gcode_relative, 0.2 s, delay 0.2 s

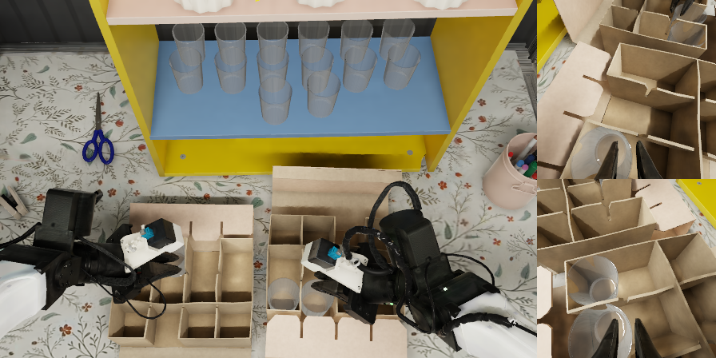R 231 -92 75, 22 72 -65, 95 -30 -1, 14. L 260 143 74, 19 -74 -65, -97 -26 1, 15. Camera 2 -8 869, 46 0 -89, -1 -100 0

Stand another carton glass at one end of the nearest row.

T1 G91 G1 X1.1 Y0.0 Z1.1 A0.0 B0.0 C0.0 S0.0
T2 G91 G1 X0.3 Y-0.3 Z0.0 A-0.2 B0.1 C0.2 S0.0
